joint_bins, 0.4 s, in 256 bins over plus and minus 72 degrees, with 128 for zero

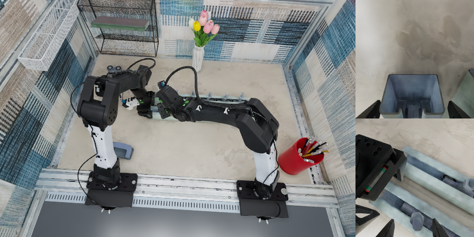R joints 58 116 83 -14 19 20, 330 116 106, 61 36 -71, 50 -87 -2, 41. L joints -13 110 73 -48 14 -103, 343 186 36, 1 -25 -97, 100 0 1, 73. Camera -191 41 877, 51 1 -86, 6 -100 2

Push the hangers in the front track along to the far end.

128 128 128 128 128 128 113 128 128 128 128 128 128 206
